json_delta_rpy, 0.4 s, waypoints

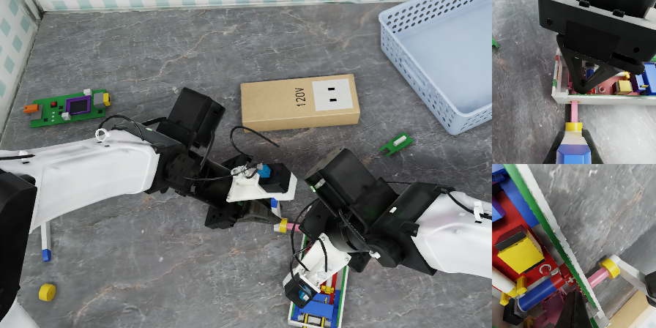R 238 -30 36, 25 36 -90, 48 76 44, 0. L 261 40 65, -11 -74 -66, -99 15 -1, 16. Camera -1 5 713, 47 11 -88, 6 -99 -9

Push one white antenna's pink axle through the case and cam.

{"right": {"position": {"x": -0.5, "y": -18.2, "z": 44.3}, "rotation": {"roll": 5.5, "pitch": 4.0, "yaw": -5.1}}, "left": {"position": {"x": 3.3, "y": 5.5, "z": -0.6}, "rotation": {"roll": 0.5, "pitch": 0.5, "yaw": 1.4}, "grip": 0.10}}
